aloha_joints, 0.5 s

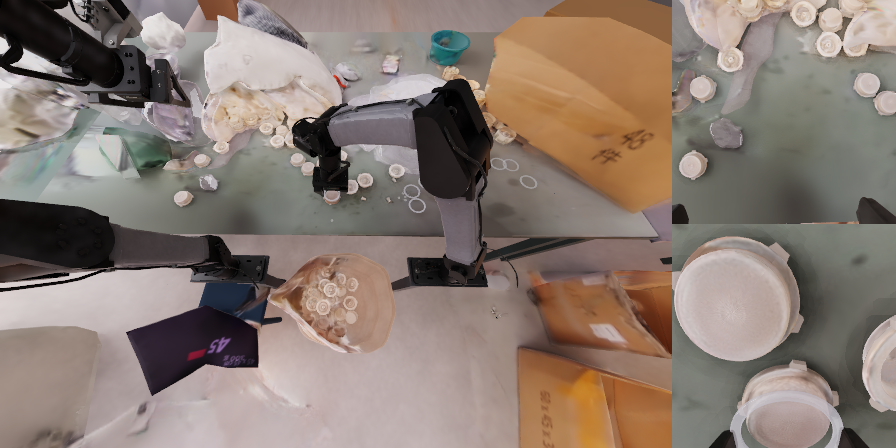R joints 53 125 97 -61 1 53, 249 23 35, 0 0 -100, 0 -100 0, 55. L joints 13 76 98 -83 7 11, 276 356 320, 49 0 -87, 0 -100 0, 92. Camera -90 0 565, 39 1 -92, 2 -100 -1
[0.220, 1.323, 1.717, -1.452, 0.114, 0.190, 1.00, 0.926, 2.186, 1.694, -1.072, 0.011, 0.922, 0.60]

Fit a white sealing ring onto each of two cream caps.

[0.220, 1.323, 1.717, -1.452, 0.114, 0.190, 1.00, 0.925, 2.194, 1.673, -1.046, 0.011, 0.928, 0.53]
